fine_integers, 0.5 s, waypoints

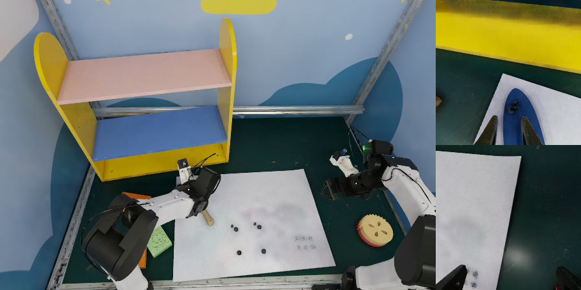R 293 -323 118, 27 25 -93, 26 -95 -18, 92. L 359 184 65, 70 29 -66, 36 -93 -2, 27. Camera -123 97 875, 64 -3 -77, -3 -100 2
29341,-32302,11817,-28682,-3361,-4455,9163,35865,18392,6452,-26688,-4858,-12109,2706

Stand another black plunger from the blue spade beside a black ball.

29326,-32291,11815,-28667,-3379,-4462,9216,36360,18445,4682,-26683,-5058,-12177,1788
